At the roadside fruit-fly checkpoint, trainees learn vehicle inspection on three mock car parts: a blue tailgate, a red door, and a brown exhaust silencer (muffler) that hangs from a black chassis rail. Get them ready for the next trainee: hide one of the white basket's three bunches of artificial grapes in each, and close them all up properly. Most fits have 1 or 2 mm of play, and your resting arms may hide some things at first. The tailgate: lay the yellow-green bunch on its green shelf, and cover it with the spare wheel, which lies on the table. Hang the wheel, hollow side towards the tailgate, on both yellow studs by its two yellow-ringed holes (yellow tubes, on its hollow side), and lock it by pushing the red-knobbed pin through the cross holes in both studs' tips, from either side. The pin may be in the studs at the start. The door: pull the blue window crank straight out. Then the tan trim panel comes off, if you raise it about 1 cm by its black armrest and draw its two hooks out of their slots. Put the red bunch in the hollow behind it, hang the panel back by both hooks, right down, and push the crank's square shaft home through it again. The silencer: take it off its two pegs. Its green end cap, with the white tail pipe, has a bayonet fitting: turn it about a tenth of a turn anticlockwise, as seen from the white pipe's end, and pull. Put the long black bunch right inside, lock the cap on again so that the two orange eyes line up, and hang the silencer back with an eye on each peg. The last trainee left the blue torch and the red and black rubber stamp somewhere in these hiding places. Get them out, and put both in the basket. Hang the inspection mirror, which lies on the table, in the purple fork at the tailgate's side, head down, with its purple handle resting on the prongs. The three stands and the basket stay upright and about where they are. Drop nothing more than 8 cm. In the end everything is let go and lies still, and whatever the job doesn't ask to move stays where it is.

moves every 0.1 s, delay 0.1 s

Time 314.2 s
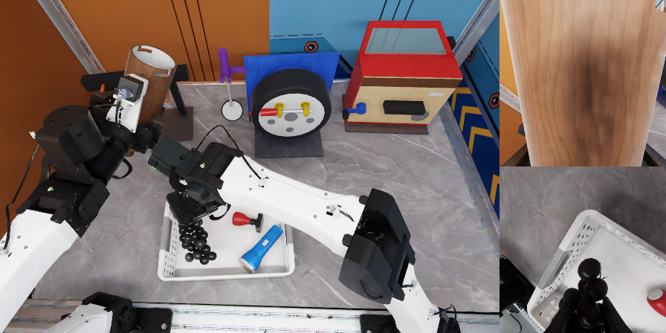C560 R456653307459591504576532556032 L439607351514521597587544478083

R497502501
R499505500
R500506500
R500506500
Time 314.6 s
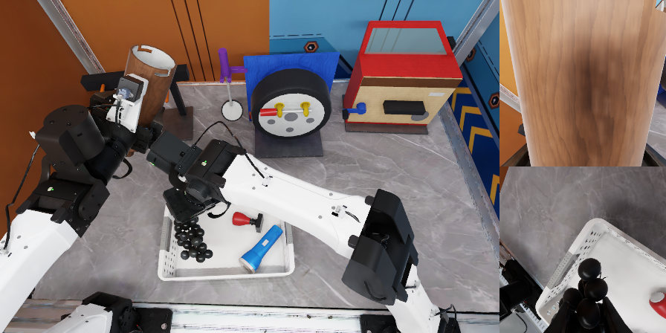C560 R455651307456589505575534557031 L439607351514521597587544478083

R500506500
R501506500
R501506500
R501506500
R501505500
R501505500
R501505500
R501505500
R501505500
R501505500
R501505500500500499489
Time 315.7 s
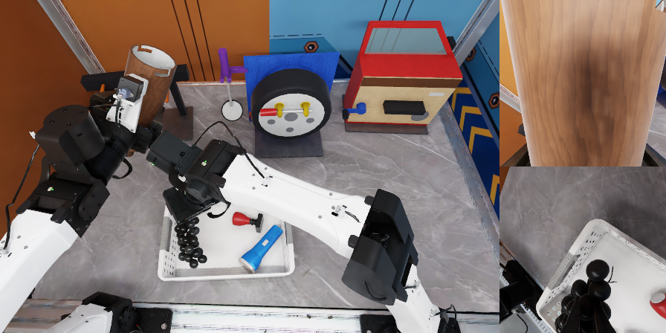C560 R455651307455589505575534557011 L439607351514521597587544478083

R501505500500500499490
R501504500500500499491
R500502500500500500492
hold
